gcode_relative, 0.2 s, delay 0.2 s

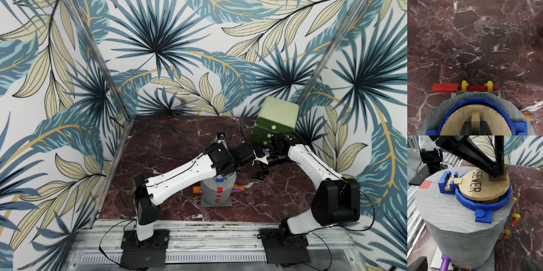R 247 -130 220, -10 92 -37, 99 13 5, 83. L 255 -12 256, 58 1 -82, 2 -100 0, 7. Camera -99 68 890, 61 -2 -79, -1 -100 2

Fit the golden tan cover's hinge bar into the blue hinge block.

T1 G91 G1 X0.0 Y0.0 Z0.0 A0.0 B0.0 C0.0 S83.8
T2 G91 G1 X0.3 Y0.8 Z-2.8 A-0.1 B0.5 C-0.1 S4.9
